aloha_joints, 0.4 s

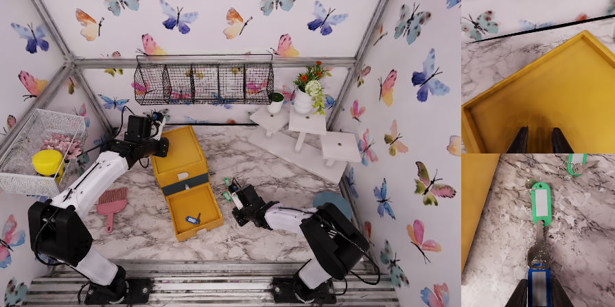R joints 38 90 37 -5 2 0, 276 -100 27, 45 31 -84, 58 -81 1, 21. L joints -16 95 84 -33 -1 -1, 451 188 237, 71 -17 -69, -24 -97 -1, 21. Camera -117 -62 893, 62 0 -78, 0 -100 0
[-0.284, 1.652, 1.458, -0.570, -0.016, -0.012, 0.24, 0.672, 1.565, 0.641, -0.080, 0.037, -0.002, 0.24]

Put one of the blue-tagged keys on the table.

[-0.280, 1.666, 1.432, -0.628, -0.007, -0.008, 0.23, 0.663, 1.596, 0.613, 0.006, 0.007, -0.020, 0.22]
